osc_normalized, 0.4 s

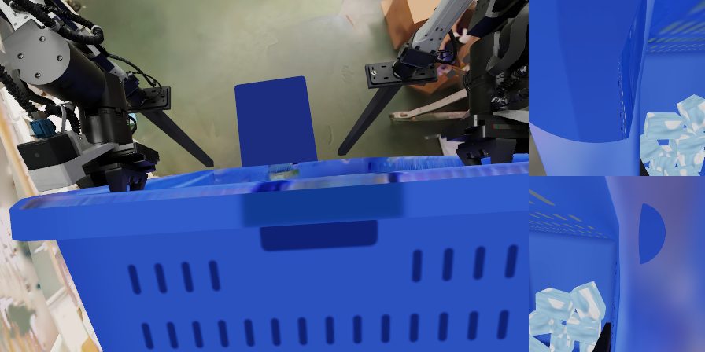R 435 -190 1312, 98 13 -12, 14 -99 4, 11. L 440 275 1307, 98 -14 -13, -14 -99 0, 10. Camera 460 15 1632, -21 -6 -98, 7 99 -7

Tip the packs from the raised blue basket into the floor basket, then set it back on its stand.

[-0.005, -0.020, 0.002, 0.000, 0.000, 0.000, 1.00, 0.003, 0.018, 0.009, 0.003, -0.015, -0.004, 1.00]
